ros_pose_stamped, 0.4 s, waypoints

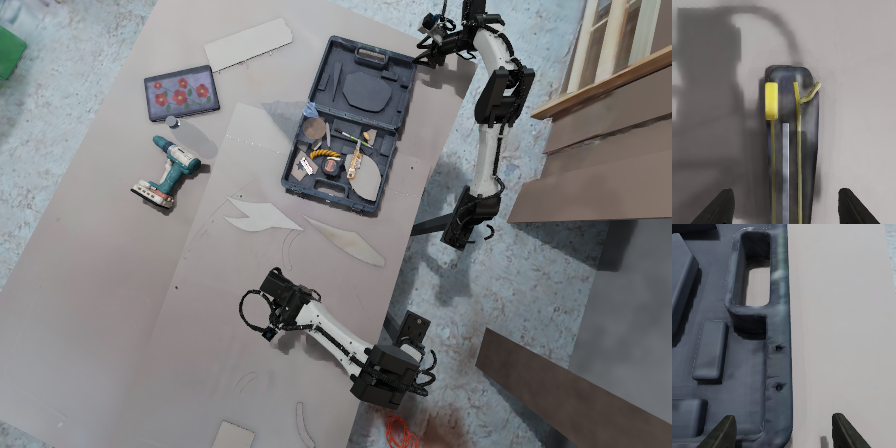R 382 -668 41, 75 16 -64, 16 -98 -6, 56. L 386 283 51, 12 43 -89, 98 -21 2, 59. Camera 337 56 938, 4 -8 -100, -90 -45 0
right_pose: {position: {x: 0.3822, y: -0.6679, z: 0.0412}, orientation: {x: -0.904, y: -0.060, z: -0.419, w: 0.063}}
right_gripper: {position: 0.0565}
left_pose: {position: {x: 0.3860, y: 0.2827, z: 0.0509}, orientation: {x: -0.757, y: -0.612, z: -0.186, w: 0.135}}
left_gripper: {position: 0.0595}

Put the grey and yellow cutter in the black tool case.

right_pose: {position: {x: 0.3826, y: -0.6687, z: 0.0406}, orientation: {x: -0.904, y: -0.059, z: -0.419, w: 0.064}}
right_gripper: {position: 0.0562}
left_pose: {position: {x: 0.3923, y: 0.2881, z: 0.0209}, orientation: {x: -0.769, y: -0.600, z: -0.178, w: 0.134}}
left_gripper: {position: 0.0598}
